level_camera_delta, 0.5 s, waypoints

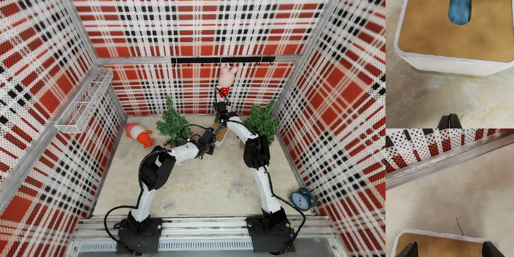R 211 771 734, 22 70 68, 93 5 -36, 56. L 96 811 543, 30 75 58, 91 -4 -41, 0. Camera 879, 0 76 65, 100 0 0

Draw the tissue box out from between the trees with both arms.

R517528540499497500499 L519516525500500500500
